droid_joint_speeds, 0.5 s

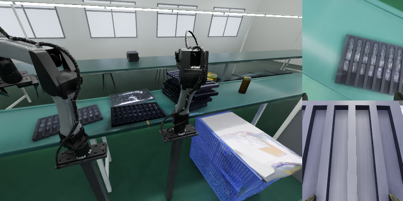R joints -22 68 63 -58 37 52, 206 -446 220, 11 -70 -71, -99 -12 -3, 78. L joints 56 76 85 -68 16 23, 210 480 271, 50 26 -83, 48 -88 1, 93. Camera -446 49 509, 83 -25 -50, -28 -96 0

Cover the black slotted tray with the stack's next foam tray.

[0.56, -0.19, -0.07, -0.26, 0.09, 0.24, 0.22, 0.00, 0.00, 0.00, 0.00, 0.00, 0.00, 0.00]
